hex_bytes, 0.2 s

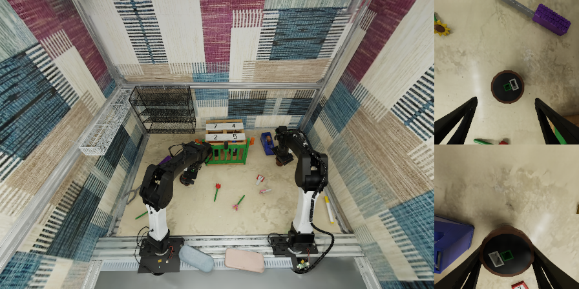R 371 841 569, 21 97 12, 40 3 -92, 72. L -180 799 446, -43 90 5, 12 0 99, 92. Camera 897, -2 77 64, 100 2 0

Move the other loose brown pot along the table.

7FF8007F97FC7FC7FBAB8800800800800800800000
